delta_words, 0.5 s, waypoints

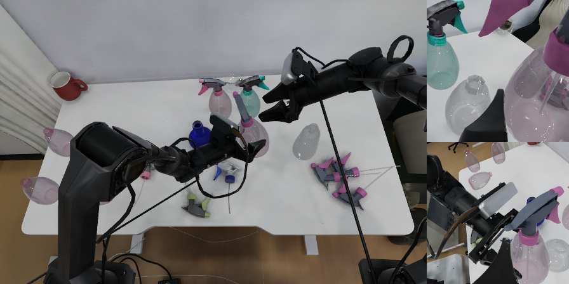R 74 549 379, -83 56 4, 23 28 93, 61. L 42 669 366, 78 36 52, 62 -31 -72, 75. Camera 850, -8 88 47, 100 10 0

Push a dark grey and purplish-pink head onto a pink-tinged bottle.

R right 27 down 22 near 6 tipnear 8 cw 13 tipright 31 open 1 L right 49 down 65 near 13 tipaway 5 ccw 24 tipleft 12 close 40
